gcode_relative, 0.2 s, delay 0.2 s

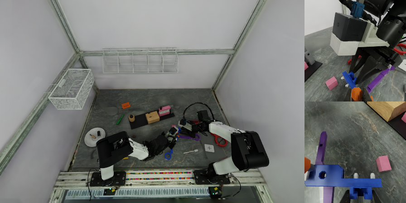R 275 -164 70, 19 68 -71, 96 -27 0, 26. L 228 -107 128, 64 -74 -22, -76 -65 -1, 14. Camera -114 58 871, 64 -2 -77, -2 -100 1

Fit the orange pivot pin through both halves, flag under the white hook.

T1 G91 G1 X0.0 Y0.0 Z0.0 A0.0 B0.0 C0.0 S14.1
T2 G91 G1 X0.5 Y0.9 Z0.7 A0.0 B0.0 C0.0 S0.0
